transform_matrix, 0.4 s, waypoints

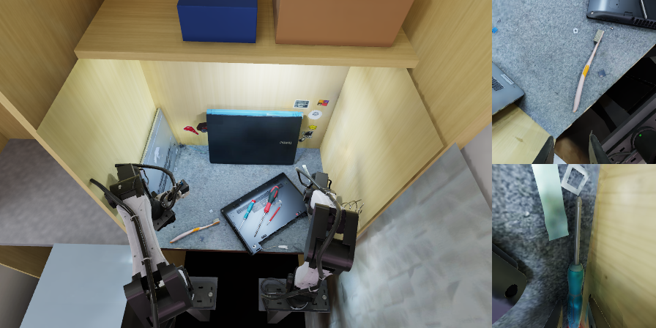R 257 -316 18, 5 -47 -88, 7 -88 48, 21. L 194 224 171, 21 -22 -95, -72 -69 0, 29. Camera -146 -5 973, 56 -1 -83, 2 -100 2
right matrix: 0.996 0.067 0.051 0.257 0.083 -0.877 -0.474 -0.316 0.013 0.476 -0.879 0.018; gripper: 0.021
left matrix: 0.661 -0.720 0.212 0.194 -0.685 -0.694 -0.222 0.224 0.307 0.002 -0.952 0.171; gripper: 0.029

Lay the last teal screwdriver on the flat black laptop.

right matrix: 0.997 0.069 0.035 0.253 0.077 -0.881 -0.467 -0.316 -0.002 0.468 -0.884 0.013; gripper: 0.018
left matrix: 0.660 -0.720 0.215 0.194 -0.684 -0.694 -0.225 0.224 0.311 0.002 -0.950 0.172; gripper: 0.030
